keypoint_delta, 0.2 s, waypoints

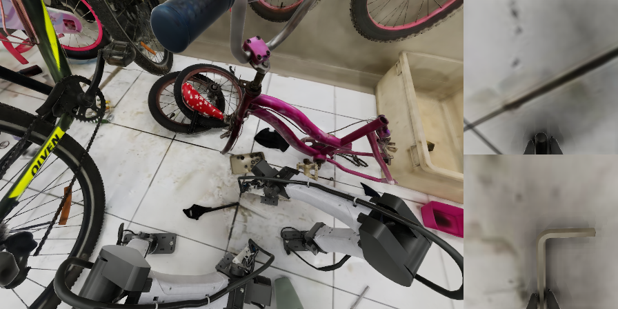R 156 702 128, -2 100 1, 20 0 98, 6. L 8 702 -131, 1 100 0, 68 -1 -73, 10. Camera 715, 1 91 42, 100 -1 0

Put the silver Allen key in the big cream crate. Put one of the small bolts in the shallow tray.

R508490491492501516489500505 L493488502499500505512501490
